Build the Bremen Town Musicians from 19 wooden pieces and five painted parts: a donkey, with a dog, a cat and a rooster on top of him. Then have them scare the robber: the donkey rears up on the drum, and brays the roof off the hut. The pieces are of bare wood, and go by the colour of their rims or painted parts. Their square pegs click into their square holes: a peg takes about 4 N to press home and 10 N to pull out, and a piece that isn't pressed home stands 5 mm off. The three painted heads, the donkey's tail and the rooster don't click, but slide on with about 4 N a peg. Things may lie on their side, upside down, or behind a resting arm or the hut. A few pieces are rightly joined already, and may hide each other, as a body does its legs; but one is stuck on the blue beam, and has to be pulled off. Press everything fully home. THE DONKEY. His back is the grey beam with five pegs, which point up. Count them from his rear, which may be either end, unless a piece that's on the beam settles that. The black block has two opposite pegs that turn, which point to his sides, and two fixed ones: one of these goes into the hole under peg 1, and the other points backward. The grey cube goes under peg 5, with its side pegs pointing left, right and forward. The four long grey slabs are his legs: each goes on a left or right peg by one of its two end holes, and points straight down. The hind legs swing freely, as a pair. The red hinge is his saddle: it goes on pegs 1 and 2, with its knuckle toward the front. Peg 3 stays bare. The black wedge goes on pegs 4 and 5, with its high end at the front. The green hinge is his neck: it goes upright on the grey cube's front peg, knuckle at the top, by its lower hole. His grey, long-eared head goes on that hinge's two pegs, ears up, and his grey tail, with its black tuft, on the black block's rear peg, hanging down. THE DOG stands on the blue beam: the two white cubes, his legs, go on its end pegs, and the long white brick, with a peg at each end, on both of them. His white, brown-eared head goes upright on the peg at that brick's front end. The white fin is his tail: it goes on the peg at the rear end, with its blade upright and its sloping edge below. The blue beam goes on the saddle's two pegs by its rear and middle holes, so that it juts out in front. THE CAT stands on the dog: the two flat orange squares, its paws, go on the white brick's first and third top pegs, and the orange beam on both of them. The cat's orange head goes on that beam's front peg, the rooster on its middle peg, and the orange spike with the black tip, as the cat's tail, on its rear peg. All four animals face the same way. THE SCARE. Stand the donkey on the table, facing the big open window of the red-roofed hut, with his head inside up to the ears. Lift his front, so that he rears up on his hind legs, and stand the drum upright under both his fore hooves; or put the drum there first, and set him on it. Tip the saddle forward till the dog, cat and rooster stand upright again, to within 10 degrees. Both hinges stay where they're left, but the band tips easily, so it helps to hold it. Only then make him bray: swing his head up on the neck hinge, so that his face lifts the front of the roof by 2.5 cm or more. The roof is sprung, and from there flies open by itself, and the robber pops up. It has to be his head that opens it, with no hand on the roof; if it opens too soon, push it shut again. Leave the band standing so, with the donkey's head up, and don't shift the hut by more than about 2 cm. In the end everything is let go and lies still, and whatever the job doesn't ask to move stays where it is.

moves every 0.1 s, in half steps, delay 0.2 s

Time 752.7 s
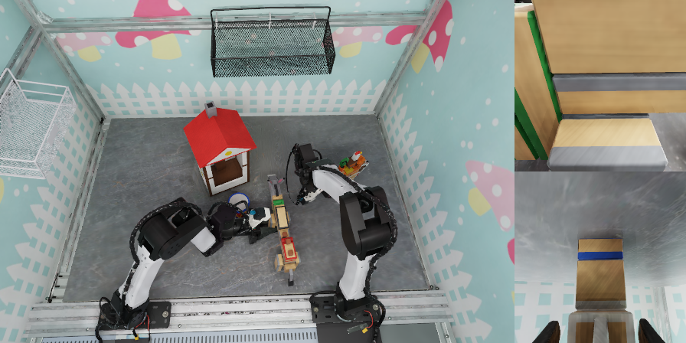C559 R573731381562570535451500587059 L522738345597518514514499401030

L497510497
L497510497
L497510497
L497510497
L497510497
R500498502500498500460 L497508497
R500500500500498500460 L497508497
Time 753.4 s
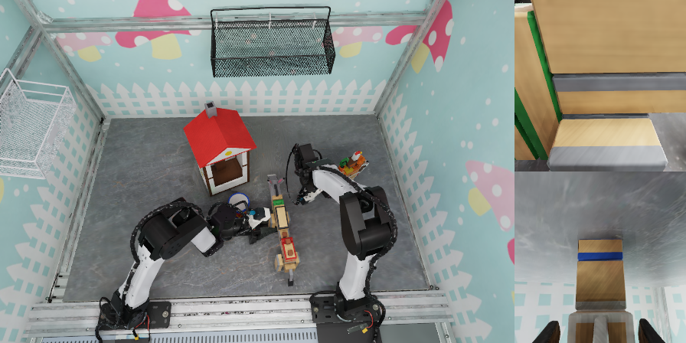C559 R573731381562570535451500587059 L522738345597518514514499401030

R500500500500500500460 L497508497
R500498500500500500469 L497508497
R500498500500500500469 L497510497
R500498500500500500469 L497508497
L497508497
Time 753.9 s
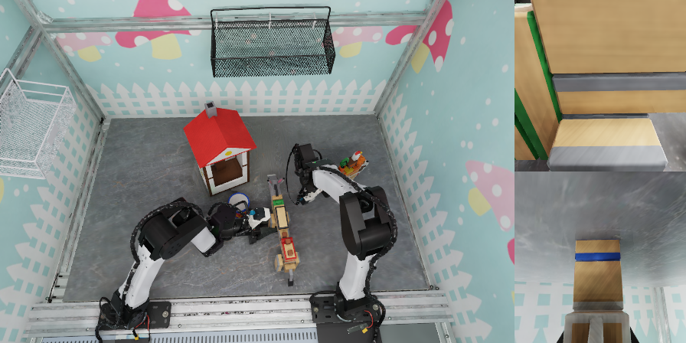C559 R573732381562570535451500587031 L522738345597518514515499401030

L497508497
L498508498
L498510498
L498508498
L498508498
L498508498
L498508498
L498508498
L498508498
L498508498
L498508498
L498508498
L498508498
L498508498
L498508498
R500488500 L498508498
R500478500 L498508498
R500458502 L498508498
R500440502 L498508498
R494410501504498501490 L498508498
R490384500508494500490 L498508498
R467362481509482496490 L498508498
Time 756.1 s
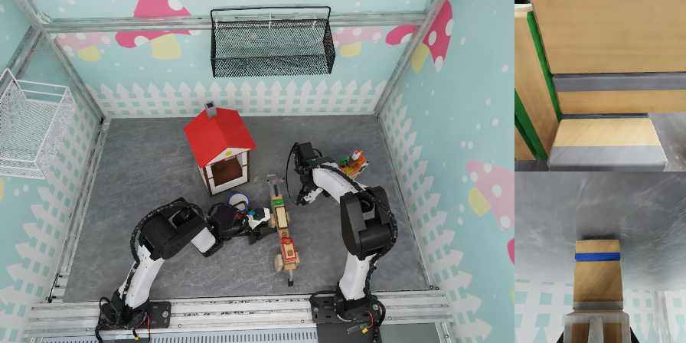C559 R572730380562572532451504587031 L522738345597518514515499401030

R447356460508472493490 L498508498
R423364438504462491490 L498508498
R419374431503458488490 L498508498
R423386422503456486490 L498508498
R429392415505454487490 L498508498
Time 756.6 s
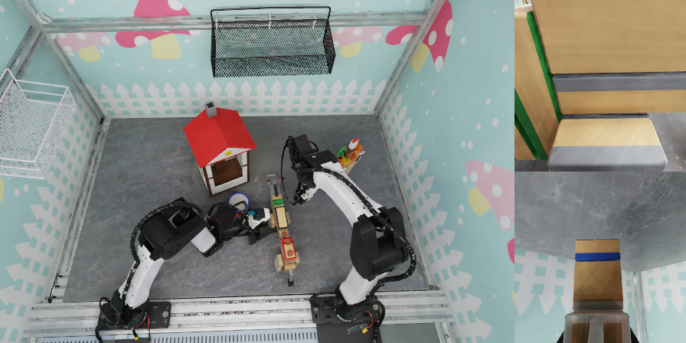C559 R562708374555572542437502578031 L522738345597518514515499401030

R442408420507458487490 L498508498
R456418431508464490490 L498508498
R466430439508470490490 L498508498
R481448463510482490490 L498508498
R478450462512480492490 L498508498
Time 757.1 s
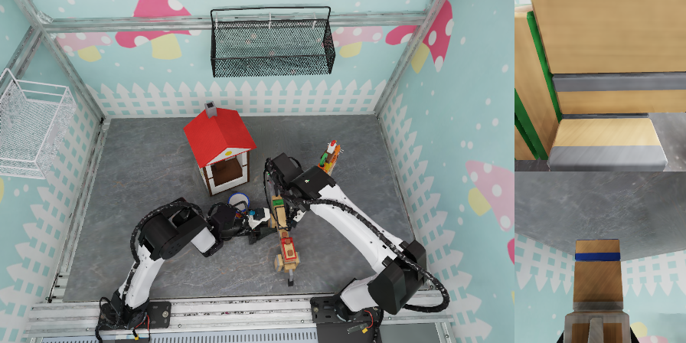C559 R546694357541572556416505554031 L522738345597518514515499401030

R475446456513476495490 L498508498
R468442448515472497490 L498508498
R468442440515470499490 L498508498
R472446439515470499490 L498508498
R475452445514474501490 L498508498
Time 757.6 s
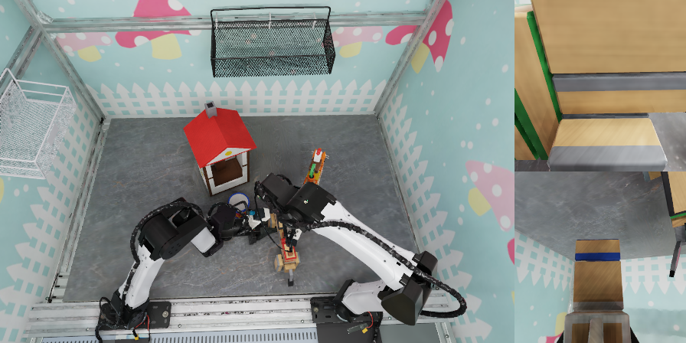C559 R537688344528573563406507534031 L522738345597518514515499401030

R478456442514472503490 L498508498
R479458438513472505490 L498508498
R481462447513476507490 L498508498
R484470443510474508490 L498508498
R487474446510476508490 L498508498
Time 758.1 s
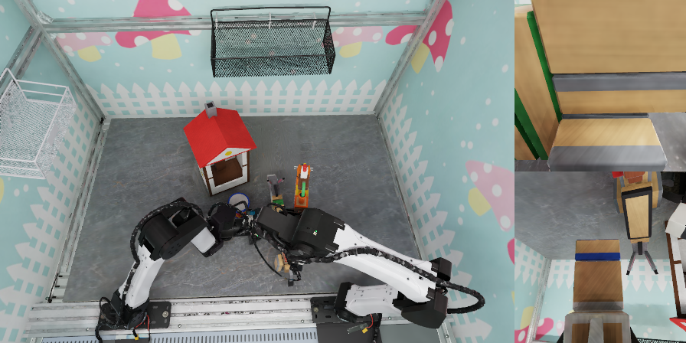C559 R530683329511573568401507508031 L522738345597518514515499401030

R487478446508476508490 L498508498
R496484471509488506490 L498508498
R500496480507494506490 L498508498
R500504484507494506490 L498508498
R496508479507492508490 L498508498
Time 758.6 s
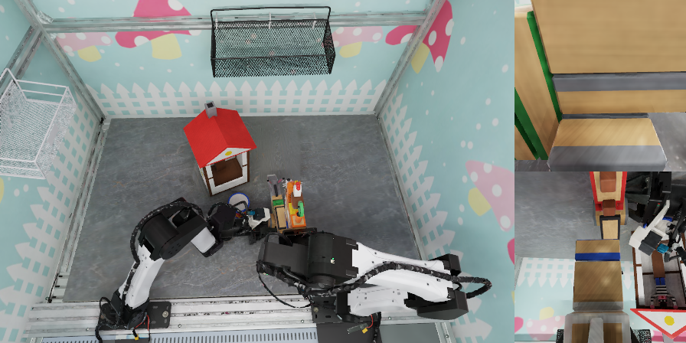C559 R527681319498573568400504492031 L522738345597518514515499401030

R496504483507494508490 L498508498
R495502487505496507490 L498508498
R494500490505498507490 L498508498
R497506497505500507490 L498508498
R498508502505500507490 L498508498
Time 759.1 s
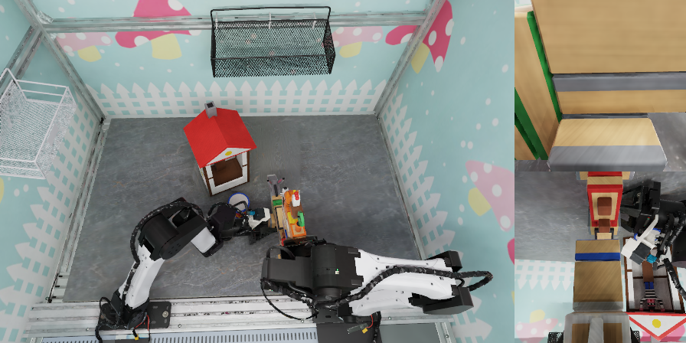C559 R527684314492573567401503485031 L522738345597518514515499401030

R497512503505502507490 L498508500
R493506505507502508490 L498508498
R491500504507502508490 L498508498
R489496504507502508490 L498508498
R491494504507502508490 L498508498
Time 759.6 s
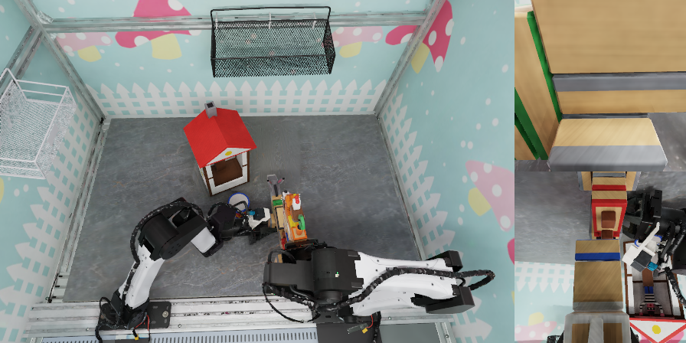C559 R528686314492574567401504484031 L522738345597518514515499401030

R491494504507502508490 L498508498
R490494506507502508490 L498508498
R490494506507502508490 L498508498
R491494504507502508490 L498508498
R493494505507502508490 L498508498
R493494505507502508490 L498508498
R493494505507502508490 L498508498
